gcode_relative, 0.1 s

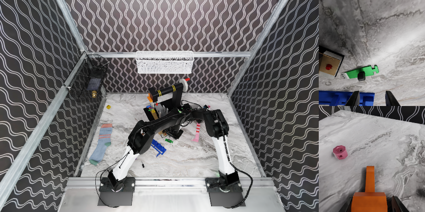R 491 -299 12, 37 -83 -42, -91 -41 0, 47. L 275 -25 65, -6 4 -100, -59 -81 0, 34. Camera -125 62 900, 63 0 -78, 0 -100 0

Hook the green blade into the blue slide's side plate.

T1 G91 G1 X0.0 Y0.0 Z0.0 A0.0 B0.0 C0.0 S47.1
T2 G91 G1 X0.0 Y0.0 Z0.0 A0.0 B0.0 C0.0 S33.8
